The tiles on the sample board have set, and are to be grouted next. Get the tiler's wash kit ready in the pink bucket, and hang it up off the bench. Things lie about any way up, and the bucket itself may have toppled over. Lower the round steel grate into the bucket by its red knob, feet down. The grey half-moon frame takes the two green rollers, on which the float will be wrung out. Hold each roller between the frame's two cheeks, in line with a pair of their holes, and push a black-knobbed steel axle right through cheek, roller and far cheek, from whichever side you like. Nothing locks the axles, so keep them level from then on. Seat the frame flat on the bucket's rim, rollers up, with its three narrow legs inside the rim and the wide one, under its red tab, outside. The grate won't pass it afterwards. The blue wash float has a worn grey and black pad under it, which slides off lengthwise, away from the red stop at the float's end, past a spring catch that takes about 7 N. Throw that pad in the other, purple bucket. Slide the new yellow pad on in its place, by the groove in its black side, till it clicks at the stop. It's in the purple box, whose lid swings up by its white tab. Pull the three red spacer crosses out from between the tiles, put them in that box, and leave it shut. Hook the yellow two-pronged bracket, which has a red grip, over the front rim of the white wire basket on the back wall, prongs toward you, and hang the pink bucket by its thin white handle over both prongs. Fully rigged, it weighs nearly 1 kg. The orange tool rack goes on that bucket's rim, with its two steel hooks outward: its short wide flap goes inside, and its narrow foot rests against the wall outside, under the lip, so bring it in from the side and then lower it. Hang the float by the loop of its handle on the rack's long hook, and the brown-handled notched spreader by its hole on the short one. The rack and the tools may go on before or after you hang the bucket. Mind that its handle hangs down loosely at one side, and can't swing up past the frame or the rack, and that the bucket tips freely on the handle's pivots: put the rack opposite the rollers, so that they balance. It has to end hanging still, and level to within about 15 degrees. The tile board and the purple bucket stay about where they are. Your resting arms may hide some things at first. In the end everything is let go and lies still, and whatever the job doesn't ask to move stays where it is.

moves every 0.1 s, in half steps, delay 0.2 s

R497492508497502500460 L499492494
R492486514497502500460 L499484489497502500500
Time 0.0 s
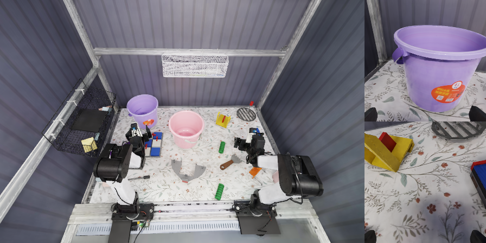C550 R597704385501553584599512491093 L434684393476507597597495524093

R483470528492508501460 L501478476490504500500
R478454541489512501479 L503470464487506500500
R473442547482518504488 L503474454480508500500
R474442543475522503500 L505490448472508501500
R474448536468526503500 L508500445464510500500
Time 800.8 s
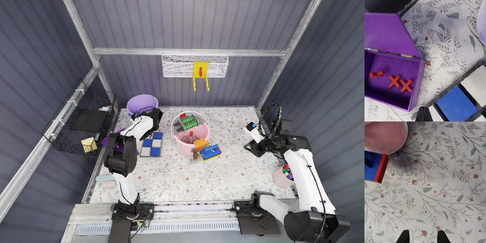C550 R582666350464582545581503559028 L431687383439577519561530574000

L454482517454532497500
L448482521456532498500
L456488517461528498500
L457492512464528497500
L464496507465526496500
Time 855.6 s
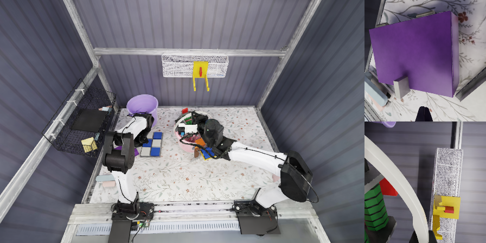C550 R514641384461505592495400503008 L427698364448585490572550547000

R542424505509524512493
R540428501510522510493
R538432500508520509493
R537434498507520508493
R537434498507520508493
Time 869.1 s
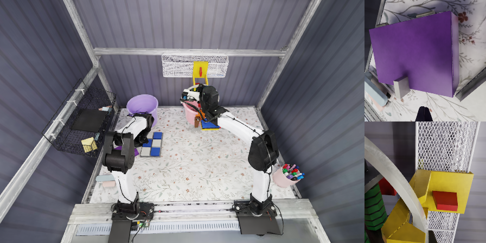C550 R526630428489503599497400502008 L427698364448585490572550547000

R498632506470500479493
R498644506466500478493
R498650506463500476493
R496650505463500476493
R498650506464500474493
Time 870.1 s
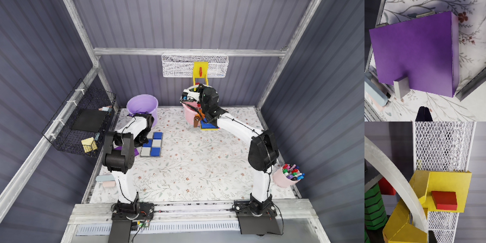C550 R526630428489500599500400500008 L427698364448585490572550547000

R498650506463502473493
R498650506463500473493
R498650506463500473493
R498650506463500473493
R498650506463500473493
R498650506463500473493
R500500500500500500493
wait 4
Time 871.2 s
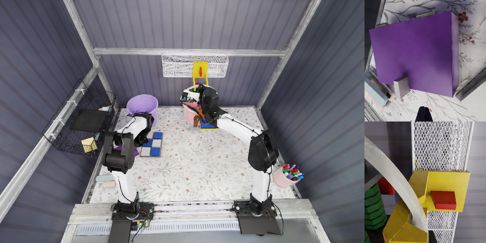C550 R526630428489498599500400498008 L427698364448585490572550547000

R500502500498500499493
hold
R500500500
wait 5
R500500500500500500514
R500500500500500500513
R500500500500500500511
R500512500
R500512500
R500512500
R500512500497500498524
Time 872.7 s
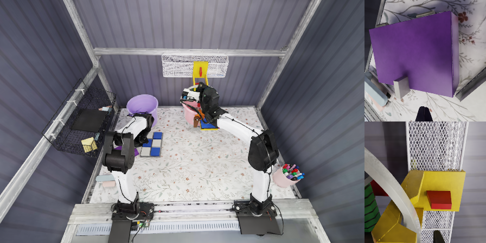C550 R526629428489497599501400497021 L427698364448585490572550547000

R500512500497500498524
R498516499495500496513
R497524500492500497500
R497528500491500495500
R497528500489500494500
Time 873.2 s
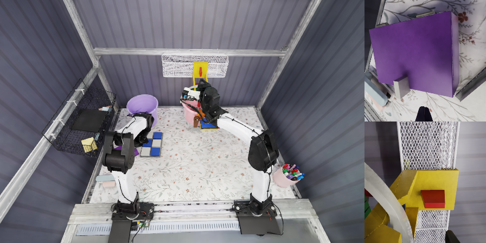C550 R526626428490494599503400494044 L427698364448585490572550547000

R497530500489500494500
R497532500489500494500
R497534500489500494500
R497534500489500494500
R497534500489500494500
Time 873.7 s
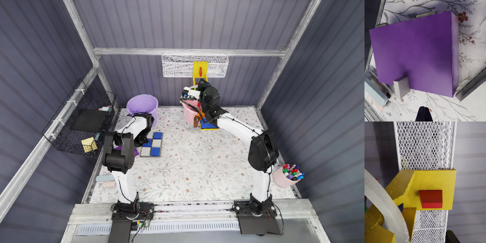C550 R526626428490493599503400493044 L427698364448585490572550547000

R497534500489500494500
R497534500489500494500
R497534500489500494500
R497532500489500494500
R497530500491500495500
R497524500492500497500
R498520499494500498500
R497520500
R498518499
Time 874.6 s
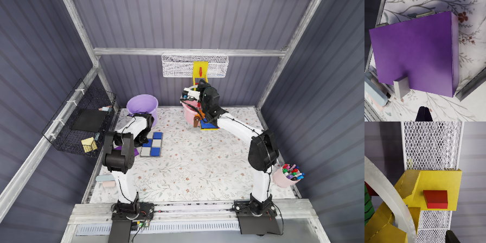C550 R526627428489496599501400496044 L427698364448585490572550547000

R498518499
R498518499
R498518499
R498518499
R497516500
R498510499
R498504499
R498504499
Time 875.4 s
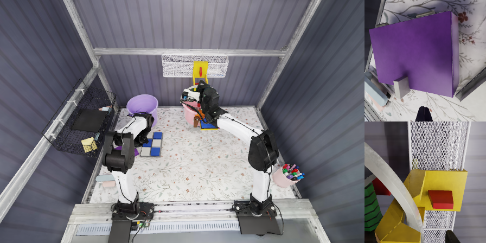C550 R526629428489497599500400497044 L427698364448585490572550547000

R498504499
R498504499
R498502499
hold
R497502500
R497504500
R497504500498500499500
R497506500
R497508500
R497506500
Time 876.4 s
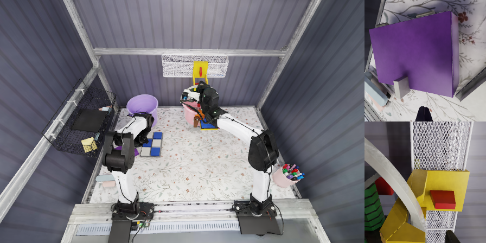C550 R526630428489498599500400498044 L427698364448585490572550547000

R497506500
R497504500
R497504500
R497504500
R497504500
R497504500
R497504500
R497504500
R497504500
R499504502
R499504502
R501492493502500501500
R501480486503498502500
R503474477506498505500
R508462471508500506500
R508456461509500507500
R507444455513500510500
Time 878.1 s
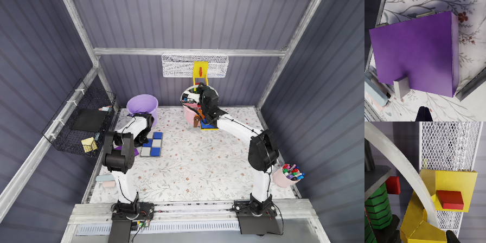C550 R526633428489501599498400501044 L427698364448585490572550547000

R507444449513500510500
R508448451511500509500
R509450449511500509500
R512450446511502509500
R511448437509502507500
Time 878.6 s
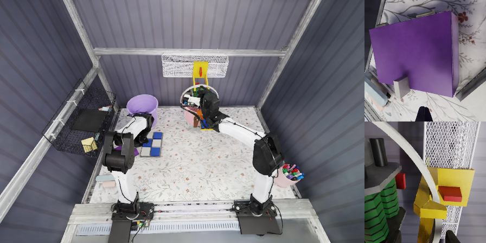C550 R527634422488501599498400501044 L427698364448585490572550547000

R512446433508502506500
R513442431508502506500
R515444436508502506500
R514454447506502505500
R515462456
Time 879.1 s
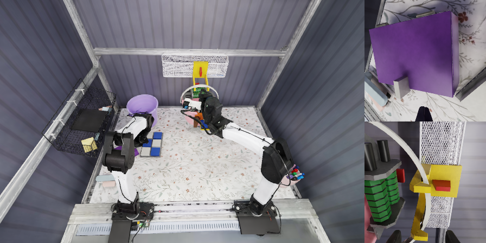C550 R527630410488500599499400500044 L427698364448585490572550547000

R512470461
R512472466
R510470467
R510470475
R510470475
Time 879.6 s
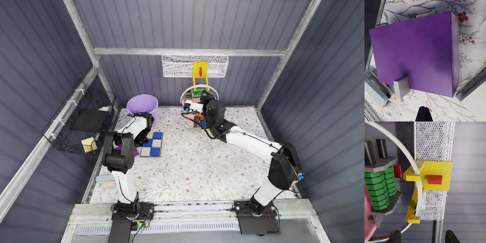C550 R528628405488500599499400500044 L427698364448585490572550547000

R508470473
R507474478502502501500
R506478482
R507478488
R507476488
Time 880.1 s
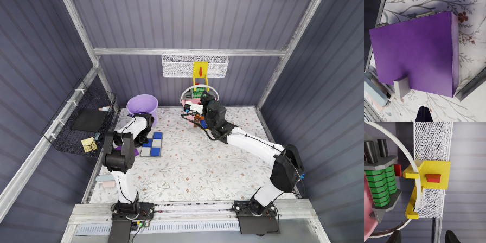C550 R528628402488500599498400500044 L427698364448585490572550547000

R505476487
R505474487
R504474488
R504474488
R504474488
R504474488
R504474488
R506474489
R506476492
R505484497
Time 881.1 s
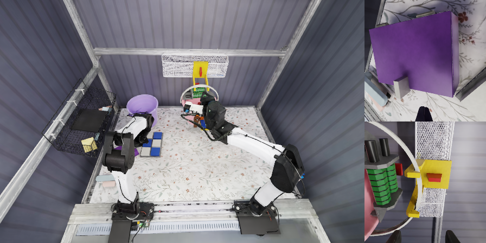C550 R528627402489501599498400500044 L427698364448585490572550547000

R501492498
R501494498
R501494498
R500494500
R500494500
R500494500
R500494500
R500494500
R501494498
R500494500
R500494500
R500494500 L507498495504500498540
R500494500 L515494491507498498540
R500494500 L529486479518498494540
R500494500 L541476474531498489526
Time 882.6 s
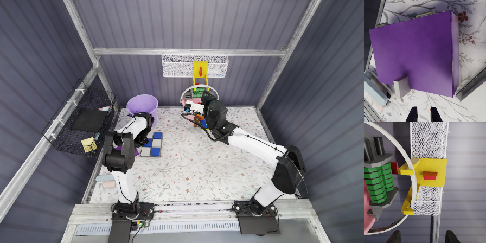C550 R529626401489499599499400499044 L427698363448585490572551547039

R500494500 L553456471538498487518
R500494500 L556442478542496485506
R500494500 L549432480530494491500
R501496498 L539428472514494495500
L528438458489496501500
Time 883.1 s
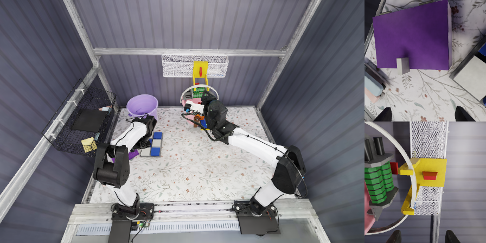C550 R529625401489499599500400499044 L435689358452587508574536556064

L519442449475496506500
L512456443467498507500
L510472442460498509500
L505488451464498507500
L505494461471498505500
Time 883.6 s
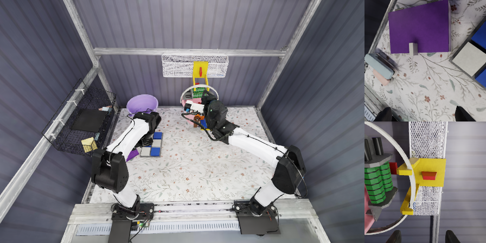C550 R529625401489499599500400499044 L439678353450587502573541554064

L504496472482498504500
L505496481489500501500
L505498487490500500500
L504498488492500501500
L506498489493500499500
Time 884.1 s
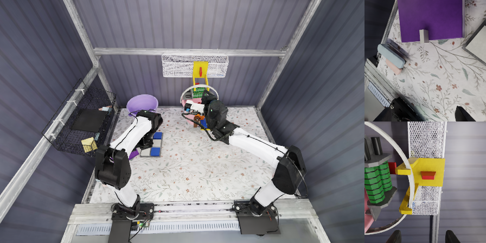C550 R529625401489499599500400499044 L439677349448585493572549550064

L506498489493500499500
L506498489493500499500
L505498491493500499500
L505498491493500499500
L503500490492500501500
L501500488492500501500
L501500488492500501500
L501500488492500501500
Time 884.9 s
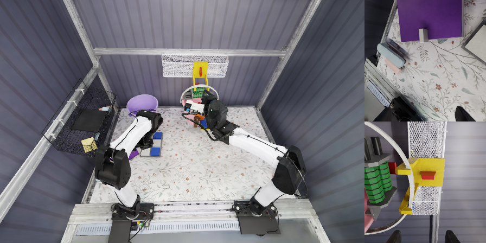C550 R529625401489499599500400499044 L440677349448585492572548550064

L501500488492500501500
L501500488492500501500
L501498488493500502500
L500498487493500502500
L497496488493500502500
L497496488493498502500
L495496486493498502500
L495496486493498502500
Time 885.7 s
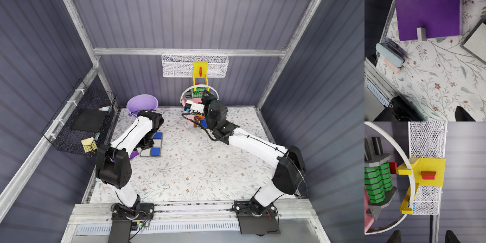C550 R529625401489499599500400499044 L441677349448585492572548549064

L494496485493500502500
L494496485493500502500
L494496485493500502500
L494496485493500502500
L494496485493500502500
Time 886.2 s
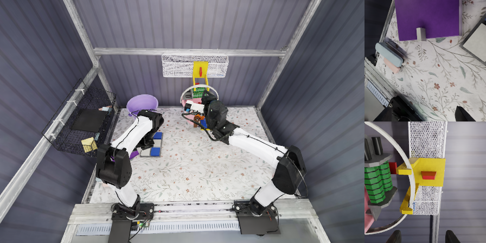C550 R529625401489499599500400499044 L441677349449585492572548549064

L494496485493500502500
L494496485493500502500
L494496485493500502500
L495496486493500502500
L494496485493500502500
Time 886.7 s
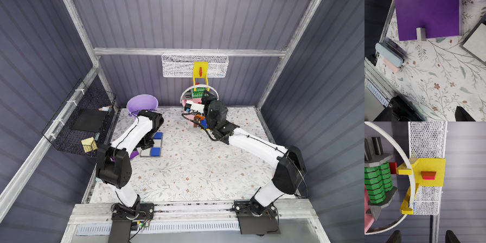C550 R529625401489499599500400499044 L441677349449585492572548549064

L494496485493500502500
L495496486493500502500
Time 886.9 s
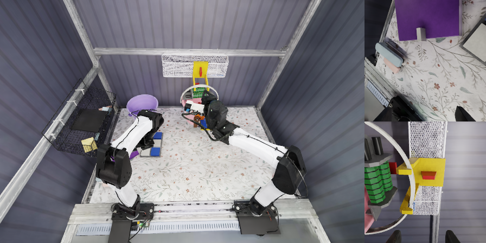C550 R529625401489499599500400499044 L441677349449585492572548549064

done
